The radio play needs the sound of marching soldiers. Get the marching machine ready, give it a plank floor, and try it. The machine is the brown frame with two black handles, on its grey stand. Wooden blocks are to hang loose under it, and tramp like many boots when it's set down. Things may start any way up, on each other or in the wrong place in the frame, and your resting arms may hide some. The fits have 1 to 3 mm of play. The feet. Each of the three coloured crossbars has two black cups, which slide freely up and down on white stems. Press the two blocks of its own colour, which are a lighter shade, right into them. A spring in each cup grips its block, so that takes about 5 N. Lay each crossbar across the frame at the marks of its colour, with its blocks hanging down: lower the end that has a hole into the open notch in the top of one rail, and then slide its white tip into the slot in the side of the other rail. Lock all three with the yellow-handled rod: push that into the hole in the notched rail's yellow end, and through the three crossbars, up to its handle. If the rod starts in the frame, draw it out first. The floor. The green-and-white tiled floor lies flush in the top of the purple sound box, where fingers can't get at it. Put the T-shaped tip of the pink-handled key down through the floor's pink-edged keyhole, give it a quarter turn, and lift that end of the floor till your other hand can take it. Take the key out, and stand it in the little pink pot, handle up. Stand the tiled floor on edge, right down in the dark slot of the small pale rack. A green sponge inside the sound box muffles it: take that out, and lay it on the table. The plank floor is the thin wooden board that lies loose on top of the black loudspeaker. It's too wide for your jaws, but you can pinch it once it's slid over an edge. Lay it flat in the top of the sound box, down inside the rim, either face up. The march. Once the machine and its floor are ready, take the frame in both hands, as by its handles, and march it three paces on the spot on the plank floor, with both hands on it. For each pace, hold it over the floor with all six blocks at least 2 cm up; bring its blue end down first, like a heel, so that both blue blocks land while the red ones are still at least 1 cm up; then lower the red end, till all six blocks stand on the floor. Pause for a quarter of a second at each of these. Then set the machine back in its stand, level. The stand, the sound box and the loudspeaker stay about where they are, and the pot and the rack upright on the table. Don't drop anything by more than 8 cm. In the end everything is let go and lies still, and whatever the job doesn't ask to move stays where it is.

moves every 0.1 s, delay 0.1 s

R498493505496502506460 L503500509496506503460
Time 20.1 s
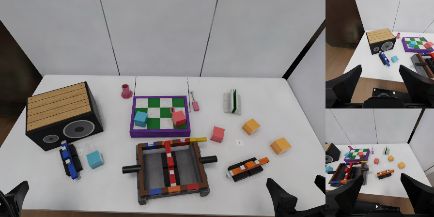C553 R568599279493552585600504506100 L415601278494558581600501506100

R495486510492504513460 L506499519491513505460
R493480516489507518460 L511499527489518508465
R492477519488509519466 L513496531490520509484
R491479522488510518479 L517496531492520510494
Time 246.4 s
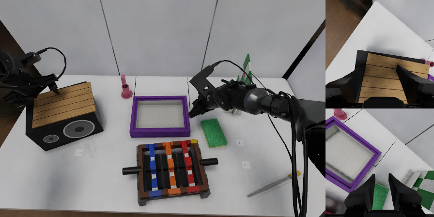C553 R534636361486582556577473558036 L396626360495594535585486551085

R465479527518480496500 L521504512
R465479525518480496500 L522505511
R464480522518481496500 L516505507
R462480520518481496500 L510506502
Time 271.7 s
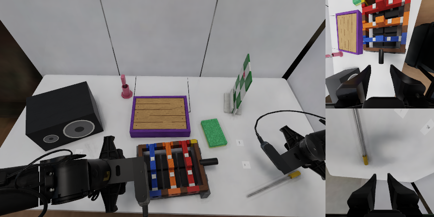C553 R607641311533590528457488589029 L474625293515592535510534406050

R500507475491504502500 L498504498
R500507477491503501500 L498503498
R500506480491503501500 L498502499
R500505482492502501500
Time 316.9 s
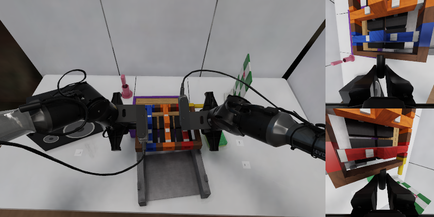C553 R534626331497588548496452588021 L472626328515594531504531405022

R502496474503498500490 L502497470503498500490
R502496471502498500490 L502497466502498500490
R503497467501497500490 L503498461501497500490
R502497474 L501498469
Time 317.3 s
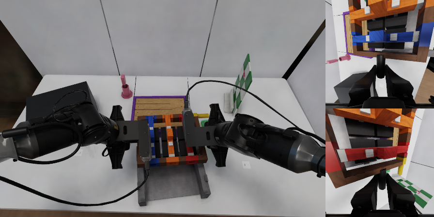C553 R536626319495587549494451587021 L474626314514593533506532405021

R502499474 L501500469
R502501471502498500490 L502502466502498500490
R501500479 L500502476
R500508487 L499510484
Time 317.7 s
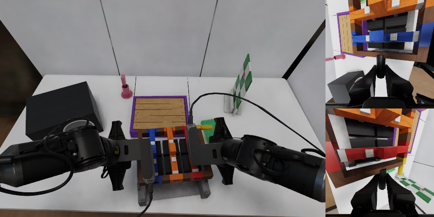C553 R537627309494587548492451587021 L476626302513594533508532406021

R499516493 L499518490
R499523497 L498525494
R499525500 L497526499
R498523503 L497524501
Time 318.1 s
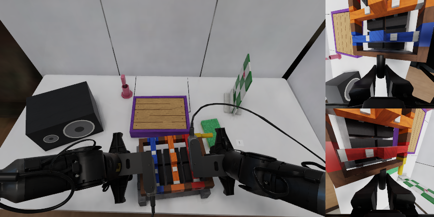C553 R538631305494587549491450586021 L477631298513593534509533406022

R498519503 L496520502
R498512503 L496513502
R498506503 L496506502
R498505503 L496506502
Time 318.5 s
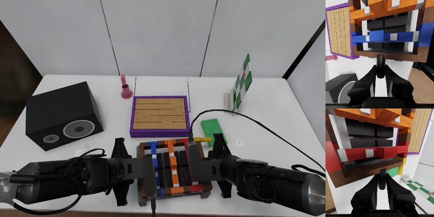C553 R538637305493587550491450586021 L477637298514593534509533406022

R497508503 L496509501
R497510503 L496511501
R497511503 L496511501
R498508503 L496509501
